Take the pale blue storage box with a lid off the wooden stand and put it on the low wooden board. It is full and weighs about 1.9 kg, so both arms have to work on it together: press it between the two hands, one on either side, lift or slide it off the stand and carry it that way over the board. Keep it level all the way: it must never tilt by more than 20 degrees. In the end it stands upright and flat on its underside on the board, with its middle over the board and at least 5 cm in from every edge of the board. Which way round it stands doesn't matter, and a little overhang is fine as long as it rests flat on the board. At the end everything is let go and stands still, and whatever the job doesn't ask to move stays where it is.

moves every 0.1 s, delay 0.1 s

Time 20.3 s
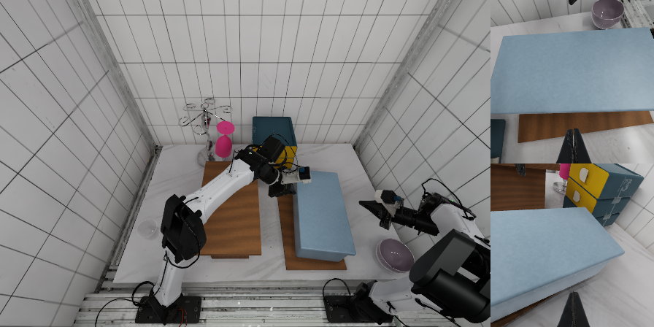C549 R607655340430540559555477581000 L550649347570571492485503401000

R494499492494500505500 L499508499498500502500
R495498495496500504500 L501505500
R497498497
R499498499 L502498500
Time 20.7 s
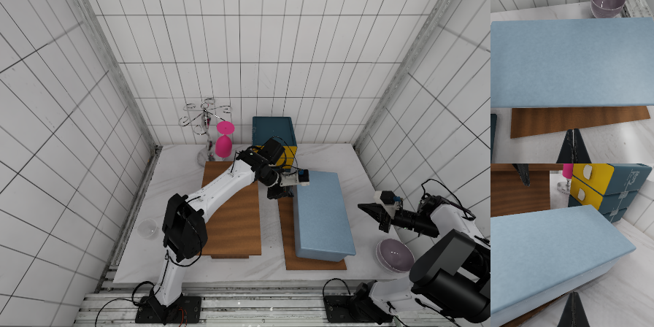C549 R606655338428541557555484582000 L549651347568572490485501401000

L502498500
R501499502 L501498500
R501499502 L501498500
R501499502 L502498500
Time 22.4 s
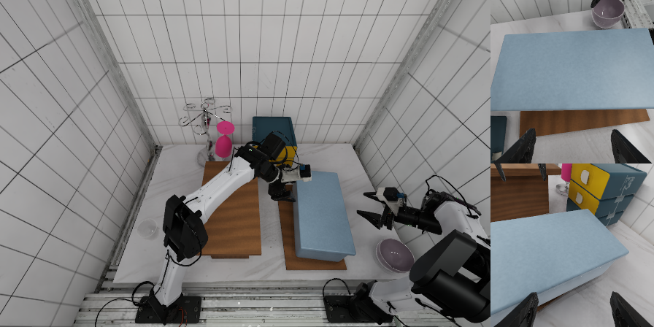C549 R607651340429541557555482581086 L550645348570571492485503401085

R495492495499500502508 L499499498497500502509
R496494496 L500501498
R496494496 L500501498
R496495496
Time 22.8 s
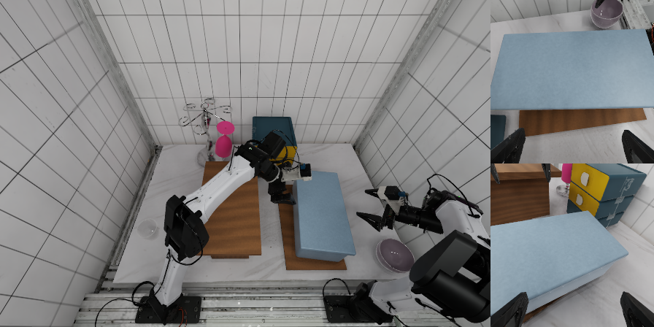C549 R607650339428541557555484582093 L549645347569572491485502401093

R496495497
R497495497
R498495498
R498497499
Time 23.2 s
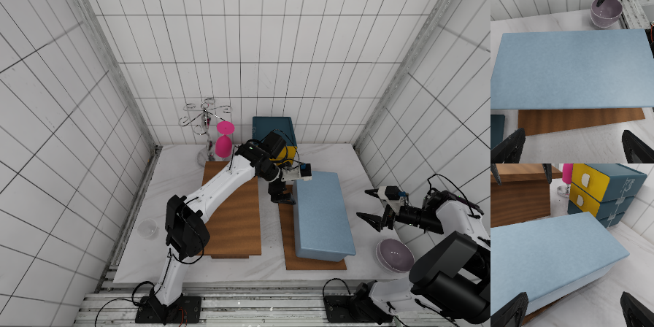C549 R606649339428541557555484582093 L549644347569572491485501401093

hold
hold
hold
hold
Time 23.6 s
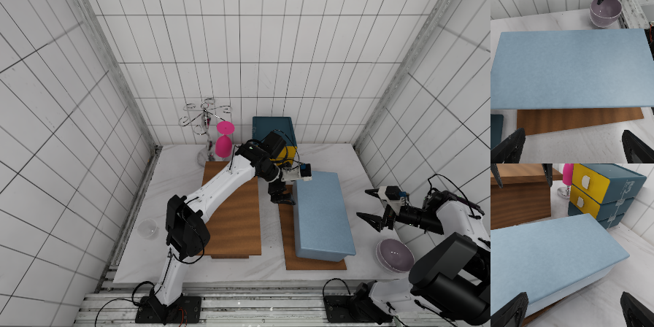C549 R606649338428540557555484582093 L549645347568572490485501401093

hold
hold
hold
hold
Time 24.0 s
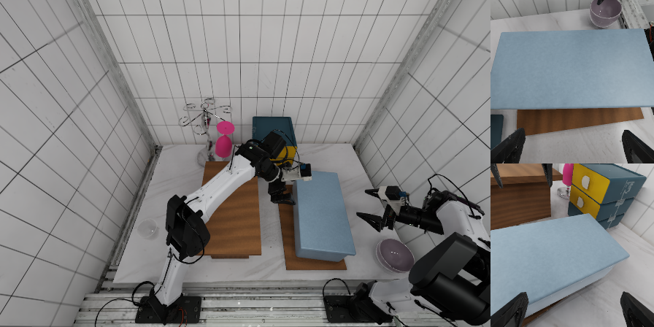C549 R606649338428540557555484582093 L549645347569572490485501401093

hold
hold
hold
hold
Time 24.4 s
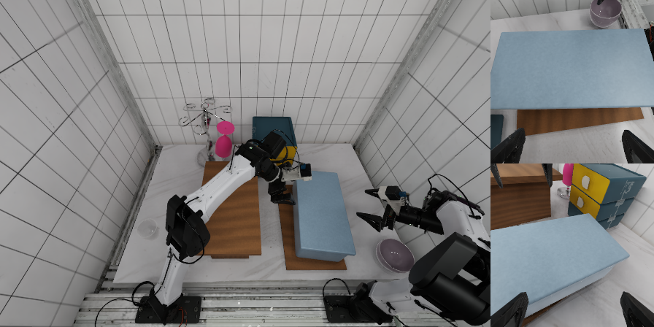C549 R606649338428540557555484582093 L549645347569572490485501401093

hold
hold
hold
hold
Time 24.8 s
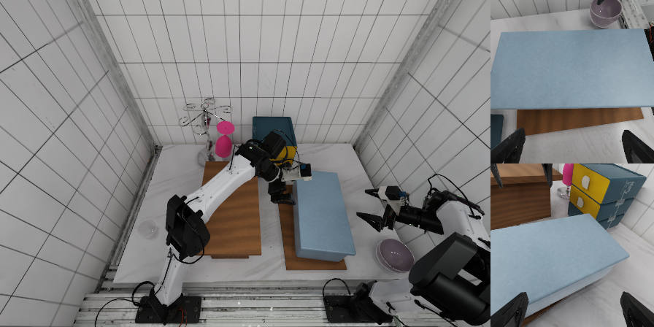C549 R606649338428540557555484582093 L549645347569572490485501401093

done
